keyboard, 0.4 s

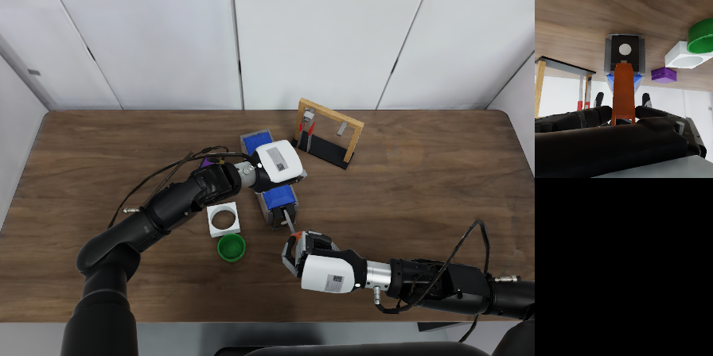R 72 680 230, -26 55 80, -95 2 -32, 23, tips -46 136 168, -42 174 165, -39 123 101, -55 122 97, -76 121 92. L 27 716 365, -3 100 8, 95 0 30, 82, tips 33 104 180, 31 205 175, 27 120 107, 46 120 106, 66 124 106. Camera 828, 0 88 47, 100 0 0

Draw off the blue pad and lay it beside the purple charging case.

R> a2 f10 w12 i1 x23 L> x3
